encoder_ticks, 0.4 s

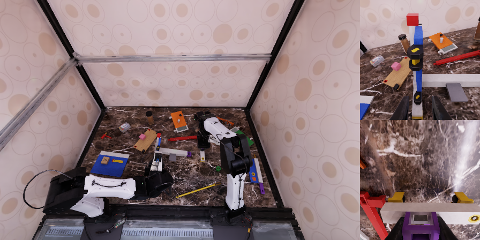R joints 18 114 89 -65 0 108, 355 -186 70, -1 0 -100, -100 0 1, 38. L joints -74 86 37 2 -69 -32, 236 62 143, 96 4 -26, -2 -98 -22, 33. Camera -121 -72 885, 64 2 -77, 2 -100 -1
2258,3350,3065,1304,2048,3276,38,1202,3027,2473,2066,1258,1684,33

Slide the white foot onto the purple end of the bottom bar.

2258,3350,3065,1304,2048,3276,0,1276,3059,2440,2258,1309,1814,32
